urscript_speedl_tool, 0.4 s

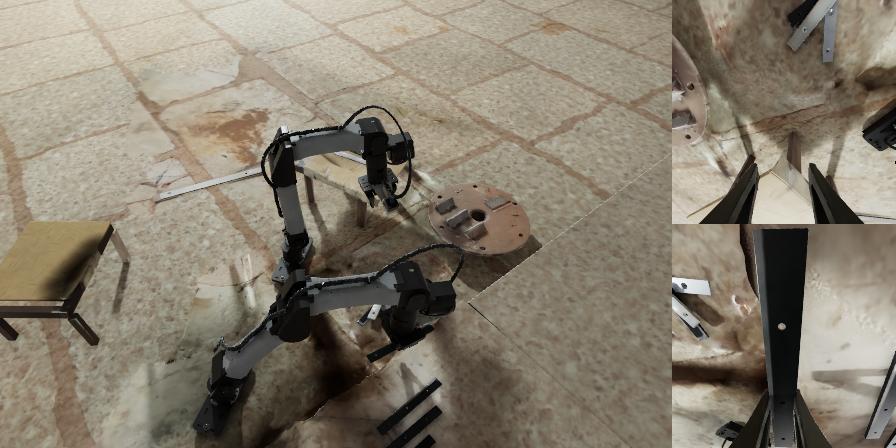R 149 975 535, -2 100 0, 48 1 -88, 21. L 128 895 951, 13 99 1, -94 13 -32, 45. Camera 1112, 0 72 69, 100 0 0

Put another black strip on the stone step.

speedl(in_tool([-0.046, 0.126, 0.032, 0.00, -0.01, -0.18]), a=5) # right
rq_move(255) # right
speedl(in_tool([0.125, 0.042, 0.051, -0.05, 0.09, 0.46]), a=5) # left
rq_move(133) # left
